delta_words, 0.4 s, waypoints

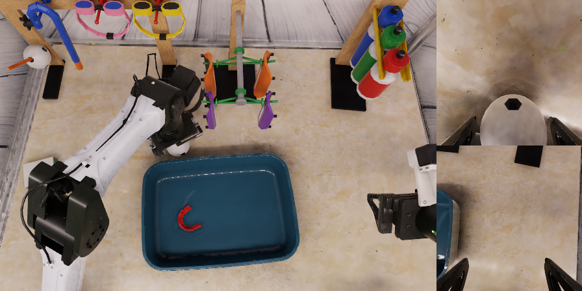R 327 536 90, -5 85 52, 100 1 7, 87. L -108 715 264, 0 100 0, 87 0 49, 82. Camera 754, 0 94 34, 100 0 0

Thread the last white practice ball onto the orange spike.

R right 0 open 1 L left 3 down 2 away 1 tipleft 1 close 4
